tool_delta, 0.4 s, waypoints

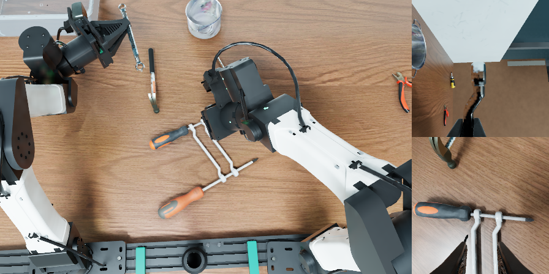R 0 739 314, -48 81 33, 81 27 52, 25. L -184 657 494, 79 0 61, -1 -100 0, 8. Camera 841, -1 94 34, 100 2 0

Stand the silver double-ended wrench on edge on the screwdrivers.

R582478511552504534501 L500500500500500500492
